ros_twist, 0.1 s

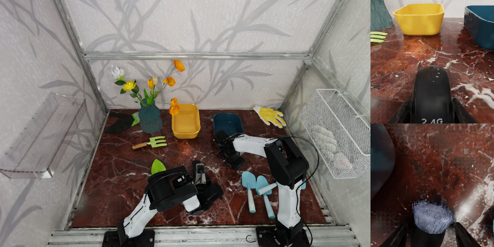R 347 -175 16, 20 -30 -93, -81 -59 2, 61. L 287 14 23, 95 4 -31, 4 -100 0, 51. Camera -155 98 900, 66 -3 -75, -2 -100 1

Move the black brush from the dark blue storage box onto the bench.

right_twist: {linear: {x: 0.006, y: -0.003, z: 0.032}, angular: {x: 0.01, y: -0.03, z: 0.00}}
right_gripper: {position: 0.061}
left_twist: {linear: {x: 0.000, y: 0.000, z: 0.000}, angular: {x: 0.00, y: 0.00, z: 0.00}}
left_gripper: {position: 0.010}
